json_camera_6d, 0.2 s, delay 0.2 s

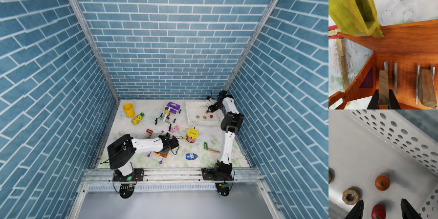R 455 4 1053, -21 37 91, 84 -40 36, 55. L -44 288 827, -21 25 94, 82 58 3, 13. Camera 864, 1 -65 -76
{"right": {"position": [0.455, 0.004, 1.053], "rotation": [-0.497, -0.839, 0.221, 0.841, -0.403, 0.362], "gripper": 0.055}, "left": {"position": [-0.044, 0.288, 0.827], "rotation": [0.538, -0.776, 0.329, 0.815, 0.578, 0.029], "gripper": 0.013}}

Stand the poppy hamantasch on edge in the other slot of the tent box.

{"right": {"position": [0.455, 0.001, 1.052], "rotation": [-0.497, -0.840, 0.215, 0.841, -0.406, 0.358], "gripper": 0.056}, "left": {"position": [-0.038, 0.287, 0.829], "rotation": [0.525, -0.791, 0.315, 0.829, 0.559, 0.023], "gripper": 0.006}}
